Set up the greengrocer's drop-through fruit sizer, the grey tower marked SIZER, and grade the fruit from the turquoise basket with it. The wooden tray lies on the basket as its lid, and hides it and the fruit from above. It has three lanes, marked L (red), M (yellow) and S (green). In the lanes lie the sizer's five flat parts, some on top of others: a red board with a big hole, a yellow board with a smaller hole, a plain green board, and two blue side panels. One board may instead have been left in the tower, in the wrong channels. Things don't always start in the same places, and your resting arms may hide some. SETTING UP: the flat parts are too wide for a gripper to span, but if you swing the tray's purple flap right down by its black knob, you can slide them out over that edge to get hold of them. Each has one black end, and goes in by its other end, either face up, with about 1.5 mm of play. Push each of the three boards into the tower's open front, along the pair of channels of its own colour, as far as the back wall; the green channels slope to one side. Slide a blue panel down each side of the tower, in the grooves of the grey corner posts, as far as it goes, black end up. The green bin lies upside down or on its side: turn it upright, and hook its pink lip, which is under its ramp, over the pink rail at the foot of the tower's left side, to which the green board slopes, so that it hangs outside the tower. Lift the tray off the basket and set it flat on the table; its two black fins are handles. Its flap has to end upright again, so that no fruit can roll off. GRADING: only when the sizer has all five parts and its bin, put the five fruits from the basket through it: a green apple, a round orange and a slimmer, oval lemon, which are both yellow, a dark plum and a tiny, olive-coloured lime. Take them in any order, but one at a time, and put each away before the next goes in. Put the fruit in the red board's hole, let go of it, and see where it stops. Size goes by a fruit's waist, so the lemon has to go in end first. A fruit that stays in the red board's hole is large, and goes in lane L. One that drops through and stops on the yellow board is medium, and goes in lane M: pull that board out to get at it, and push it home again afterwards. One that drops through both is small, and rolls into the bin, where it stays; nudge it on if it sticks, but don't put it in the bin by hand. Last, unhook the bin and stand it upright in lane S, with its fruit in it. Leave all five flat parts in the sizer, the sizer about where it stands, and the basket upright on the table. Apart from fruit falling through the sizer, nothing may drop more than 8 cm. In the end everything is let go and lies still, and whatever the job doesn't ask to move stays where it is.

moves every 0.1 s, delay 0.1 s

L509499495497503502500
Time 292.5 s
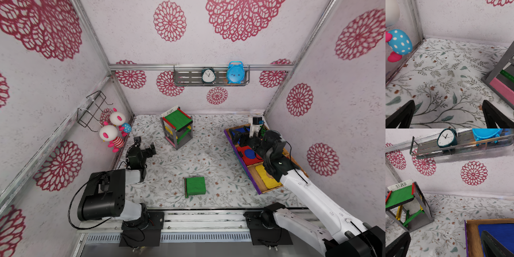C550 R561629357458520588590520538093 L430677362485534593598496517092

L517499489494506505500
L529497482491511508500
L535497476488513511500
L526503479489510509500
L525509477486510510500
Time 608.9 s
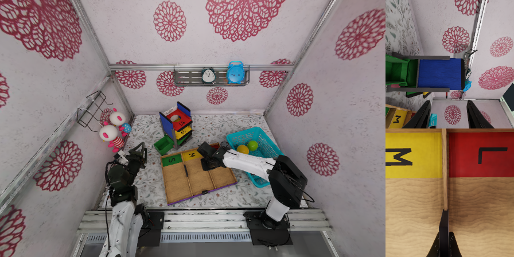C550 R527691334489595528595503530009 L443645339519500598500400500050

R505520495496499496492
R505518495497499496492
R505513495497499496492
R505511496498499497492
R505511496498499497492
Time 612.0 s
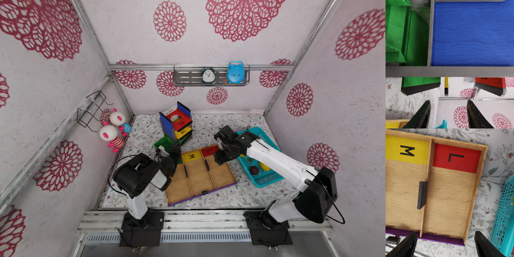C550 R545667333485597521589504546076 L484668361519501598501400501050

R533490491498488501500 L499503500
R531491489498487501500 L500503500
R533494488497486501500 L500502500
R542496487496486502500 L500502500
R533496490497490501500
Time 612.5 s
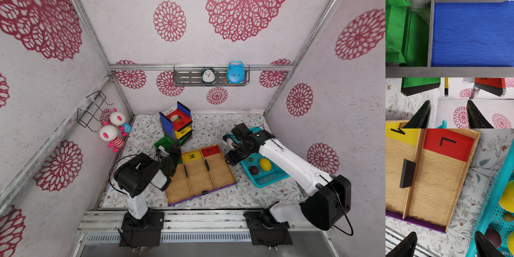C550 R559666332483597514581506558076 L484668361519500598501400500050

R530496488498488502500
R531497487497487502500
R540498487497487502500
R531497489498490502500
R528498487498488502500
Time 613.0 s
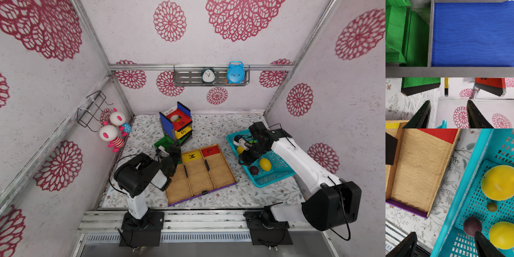C550 R577666332482598509576508564076 L484668361519500598501400500050

R530498486497487503500
R538498486497487503500
R528498487497490502500
R525502488497488503500
R526507489496487503500
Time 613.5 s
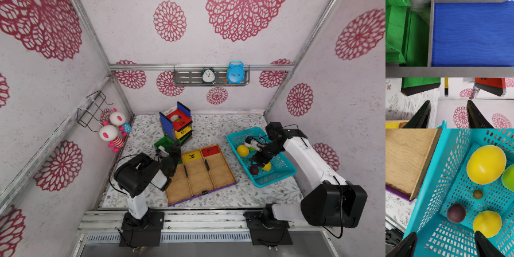C550 R591667330481598507569508572076 L484668361519500598501400500050

R532510489496489503500
R524508490496491503500
R510513490497492503500
R501517490497494503500
R499520492497496502500
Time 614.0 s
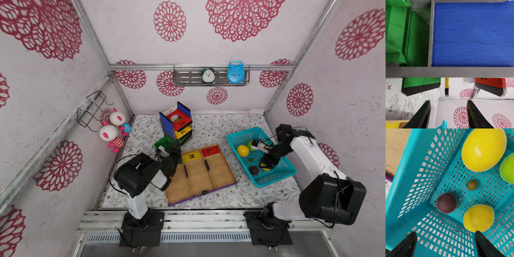C550 R601671329480598503562510578076 L484668361519501598501400500050

R499517496498498502500
R500514498
R500512498
R500510497
R500510497
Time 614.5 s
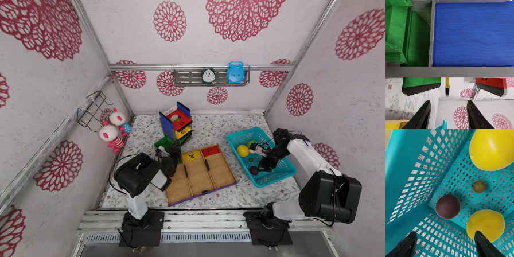C550 R601677328480598501560512579076 L484668361519501598501400501050

R500510496
R500510496
R500506496
R500503496
R500501496
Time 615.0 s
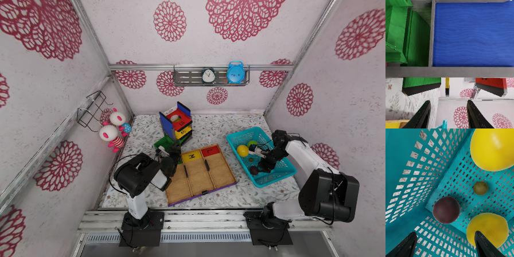C550 R601680329480598501559511580076 L484668361519501598501400501050

R500501495
R500501494498500502500
R499501495
R498501495
R497500496
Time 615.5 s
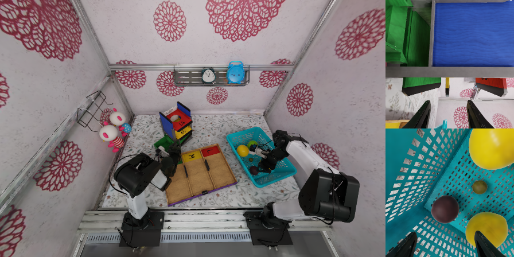C550 R602681329480598501560511580076 L484668361519501598501400501050

R498500497
R499500498
hold
hold
hold
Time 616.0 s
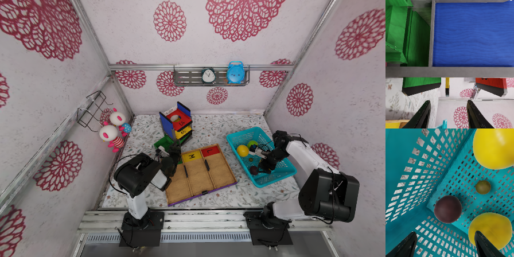C550 R601681328478598500559513580076 L484668361519501598501400501050

hold
R499500500499504498490
R499500500499509497490
R498500500498515494495
R499499501498519492500
R499498503499521489500
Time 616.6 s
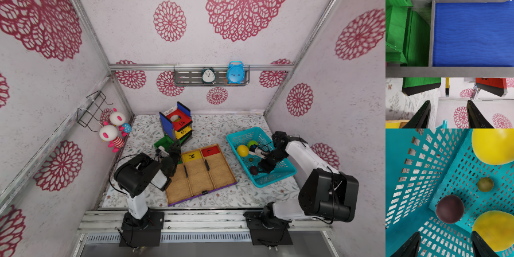C550 R600681327479598498565515574066 L484668361519501598501400501050

R501496505501524487500
R502495505501525486500
R503495506502526486500
R504495506502527486500
R504495506502527486500
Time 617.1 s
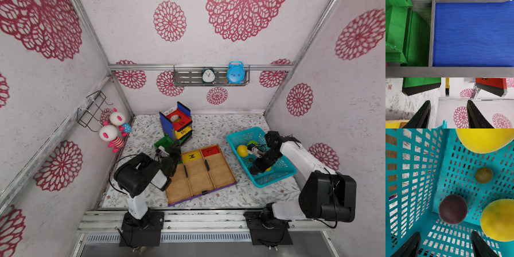C550 R598682326490599496583511555066 L484668361519501598501400501050

R505494506503520489500
R505494507504514492500
R506494507504508494500
R505494507505505495500
R504494507505503495500
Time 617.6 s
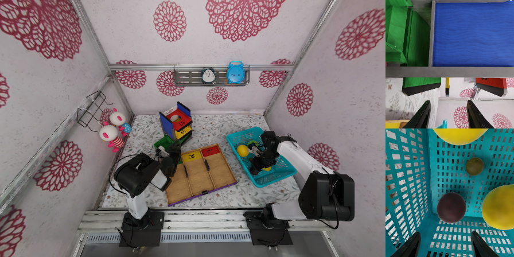C550 R598682326496600496592505539066 L484668361519501598501400501050

R504494507505502496500
R503494507505501497500
R502495506504500498500
R501496505503500498500
R500498504
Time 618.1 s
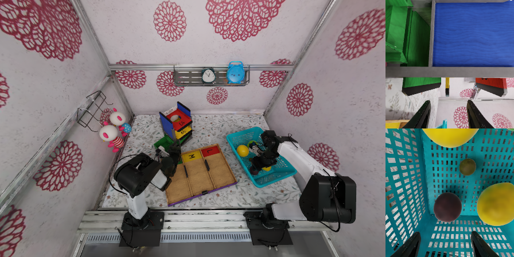C550 R599681327499600499593501537066 L484668361519501598501400501050

R500498503
R500498502
R500498502
R500498501
hold
hold
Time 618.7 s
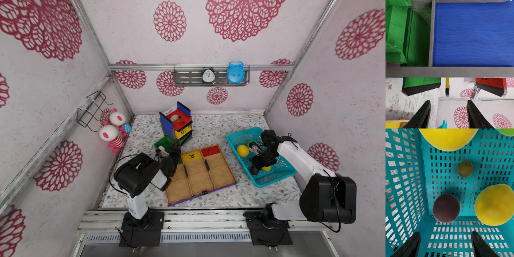C550 R599681327500600500593500537066 L484668361519501598501400501050

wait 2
R500507499
R501514498
R501522497
R500529495
R500530496
R500528498
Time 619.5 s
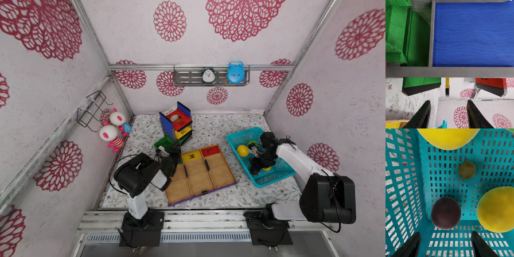C550 R599685327500600501593499537066 L484668361519501598501400501050

R500526499
R500521498
R500519497497500501500
R500519495497500501500
R500521493496500501500
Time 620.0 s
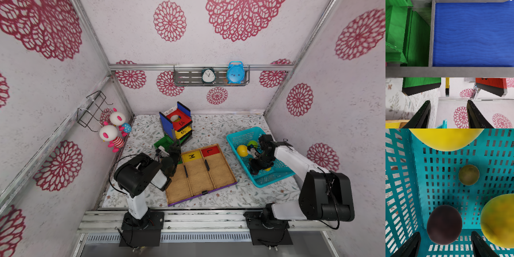C550 R599690328500600503593499537066 L484668361519501598501400501050

R500521492495499501500
R500521493495499501500
R500519493496499500500
R499516493496499500500
R500513493496499500500
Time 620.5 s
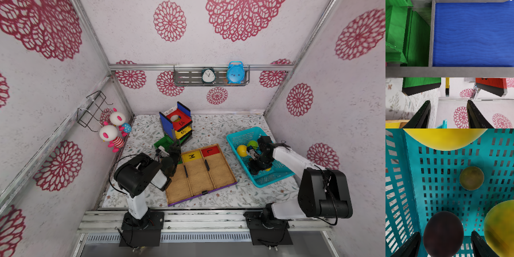C550 R599693328500600503593499536066 L484668361519501598501400501050

R500512493496500501500
R500512491495500501500
R499511491495500501500
R499510492496499501500
R500505495
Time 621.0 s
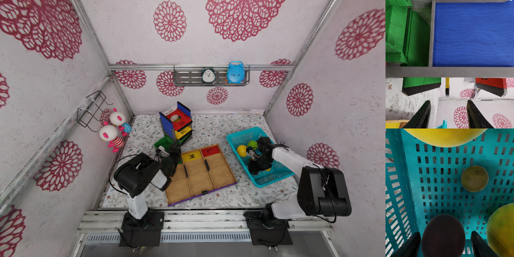C550 R599695328500600501593499536066 L484668361519501598501400501050

R500502498
hold
hold
R499500500500500500495
R499500499500500500495
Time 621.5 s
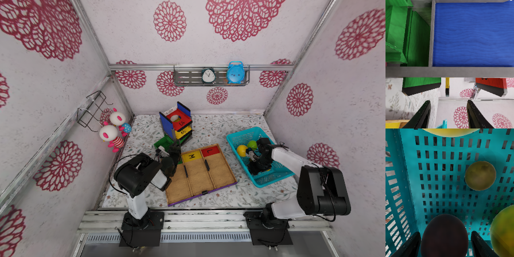C550 R599696327500600500593500537065 L484668361519501598501400501050

R500500499500500500494
R500500499500501500494
R500500500500501500494
R500500500500500500494
R500500500500500500494
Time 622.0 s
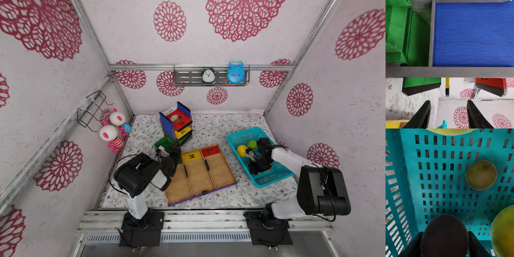C550 R599696327500600500593500537054 L484668361519501598501400501050

R500500500500500500494
R500500500500500500494
R500500500500500500495
R500500500500500500495
R500500500500500500507
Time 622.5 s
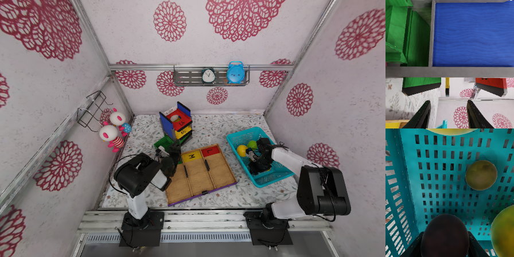C550 R599696327500600500593500537052 L484668361519501598501400501050

hold
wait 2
R500488503502500500500
R501477506504500500500
R501456509504500500500
R501436513504500500500
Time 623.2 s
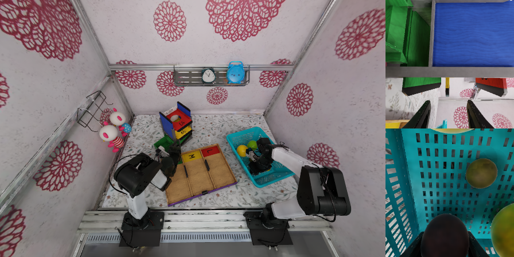C550 R599695327500600500593500537052 L484668361519501598501400501050

R500424510
R500422499499500500500
R486430493498499503500
R473437494500497505500
R462454497503496507500
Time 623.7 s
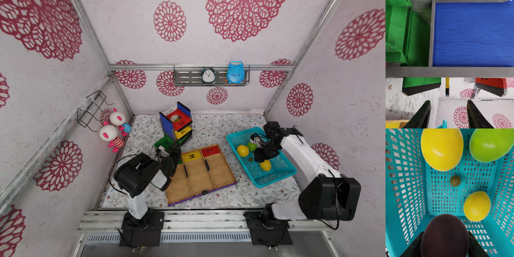C550 R598668335500600507592497538052 L484668361519501598501400501050

R456468501506496509500
R457477505509497509500
R470481506508500508500
R469478512512500508500
R465475518514499509500
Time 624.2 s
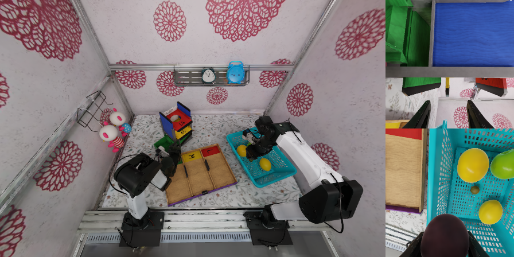C550 R584660334492599510589503545052 L484668361519501598501400501050

R457472522517498510500
R465474519515499509500
R466474520516499509500
R465472521517499510500
R458469524519498511500
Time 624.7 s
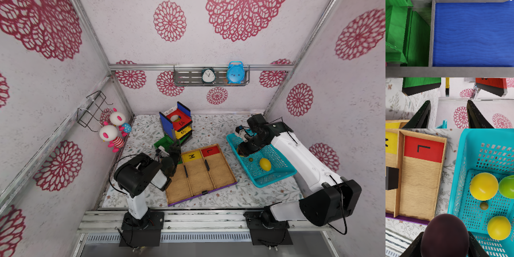C550 R571657339484597519587505549052 L484668361519501598501400501050

R465470520516499510500
R465469522517499510500
R463468523517499511500
R456467525519497512500
R465470522516498510500
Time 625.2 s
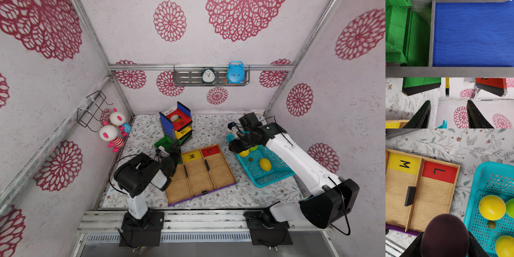C550 R560654343476593529585505553052 L484668361519501598501400501050

R464470524516499511500
R461470526517499511500
R454469528518497512500
R463473525515498510500
R464471526516499510500
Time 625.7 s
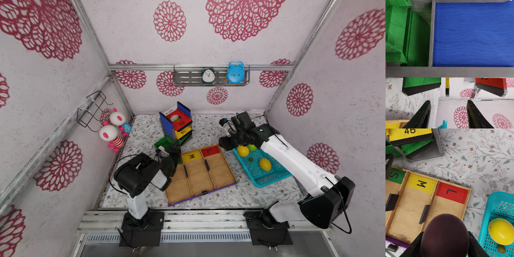C550 R544648348465585540580506559052 L484668361519501598501400501050

R462469527517499511500
R454466528519498512500
R463468525516499510500
R464467527517500511500
R462465528518500512500
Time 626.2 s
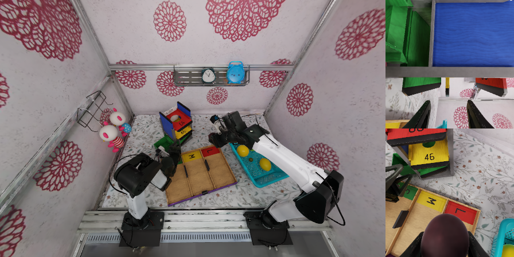C550 R532645353456577547577506564052 L484668361519501598501400501050

R455462529520499513500
R463465524517499511500
R463463525517499512500
R462461527518499512500
R455459529520499513500
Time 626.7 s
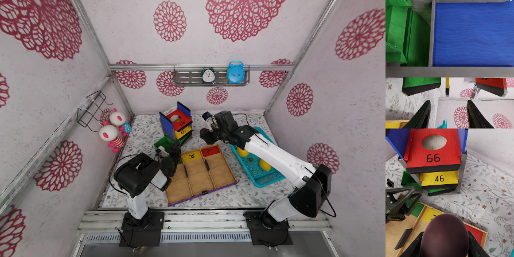C550 R519642358448567553574504567052 L484668361519501598501400501049

R463464523517499512500
R465465525515499511500
R464464529515500511500
R459463533516500511500
R458469534514500510500
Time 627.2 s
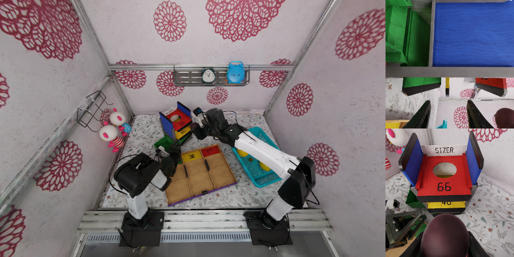C550 R507638364442558557571502570052 L484668361519501598501400501049

R459473535512500509500
R465473533511501508500
R467475534509501507500
R467478534508501506500
R469480532507501505500
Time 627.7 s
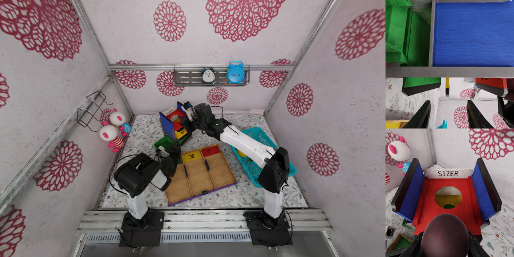C550 R492636377438549561570501572052 L484668361519501598501400501049

R470489530505501503500
R472494528503502502500
R479494521503502502500
R486502514502502501500
R491507509
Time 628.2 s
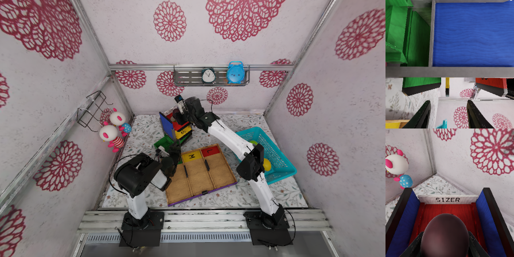C550 R480636388436546562570500572052 L484668361519501598501400501049

R492499508503502502500
R492500508504502503500
R493499507505501503500
R493499507505501504500
R493497507505501504500
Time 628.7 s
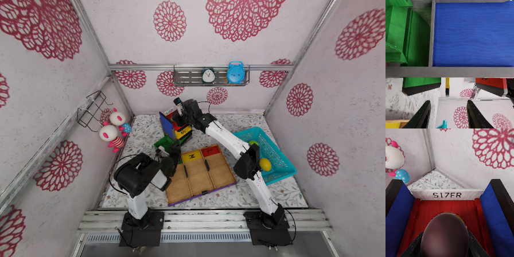C550 R479642390437549561570500572052 L484668361519501598501400501049

R493494506505501504500
R492491507506501505500
R492494507506501504500
R492498507505501504500
R492499507505501504500
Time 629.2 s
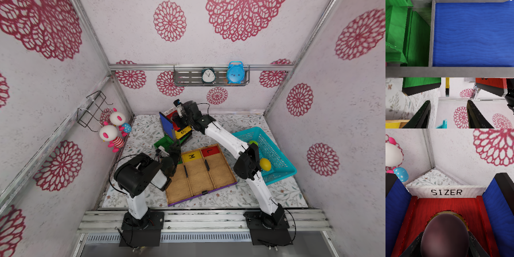C550 R479644390437549561570500572052 L484668361519501598501400501049

R493498507505501504500
R493496506505501504500
R493494506505501504500
R494494505504501503500
R495494504504501503500
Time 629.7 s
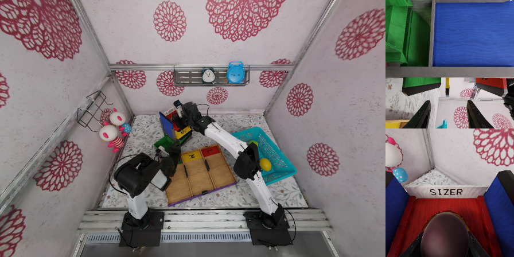C550 R478645391437548561570500572052 L484668361519501598501400501049

R495494504504501503500
R495494504504501502500
R496495504503501502500
R498496503
R500495502
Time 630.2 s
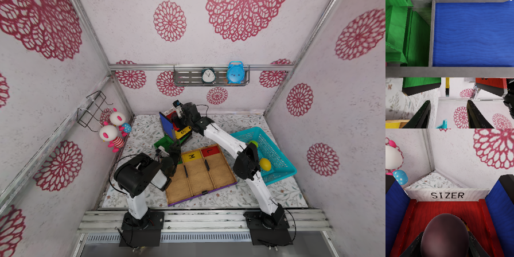C550 R477645392437545563570500571052 L484668361519501598501400501049

R500495501
R500495500
R500496500
R500496500
R500496500
R500497500
hold
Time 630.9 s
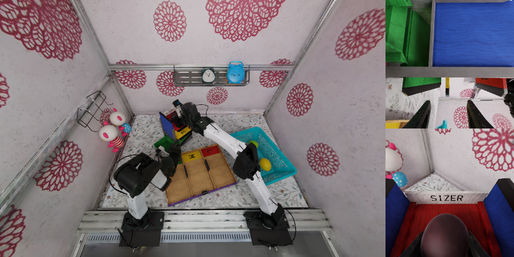C550 R477644392436544564571499571052 L484668361519501598501400501049

hold
hold
R501500500500500500518
R501500500500500500518
R501500500499500500511
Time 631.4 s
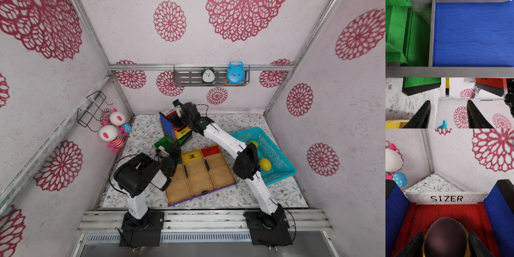C550 R477644392436544564571499571064 L484668361519501598501400501049

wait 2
R500502499
R500503499
R500503499
R500503499
R500502499
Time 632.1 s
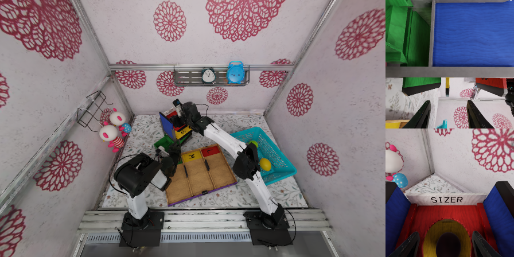C550 R477643392436543564571500571069 L484668361519501598501400501049

R500502499
hold
R500502500
R500502500
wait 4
L502500507
L502501513
L504501518
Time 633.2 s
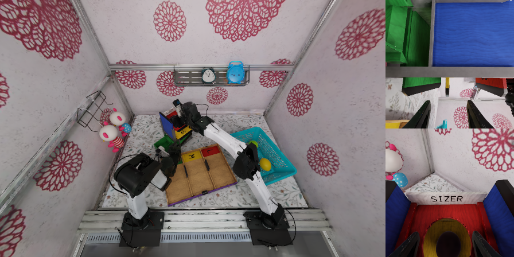C550 R477643392436544564571500571069 L484668361519501598501400501049

L502502515
L501504513
L501504511499500500500
L501504513
L501504513
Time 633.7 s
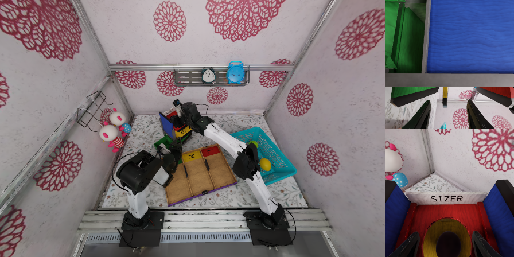C550 R477644392437544564571500571069 L485668365518499598500400499049

L501503513
L501503513
L501503511
L500504508
L500504505
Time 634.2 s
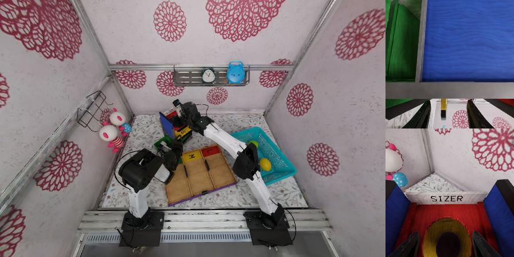C550 R477644392437544564571500571069 L486668369518499598500400499049

L499504504
L499504504
L499503504
L500503504
L501501502
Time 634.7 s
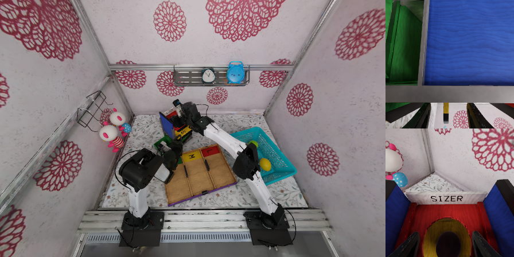C550 R477644392437544564571500571069 L486668370518500598501400500049

hold
hold
hold
hold
L499500500501500500460
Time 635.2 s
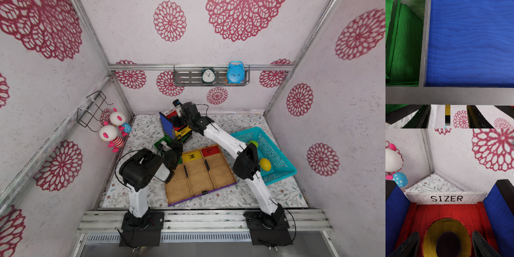C550 R477644392437544564571500571069 L486669370518501598501400500049

L500500500501500500460
L500499500501500500468
L500498500501500500488
L499500500500500500493
L499500500500500500494
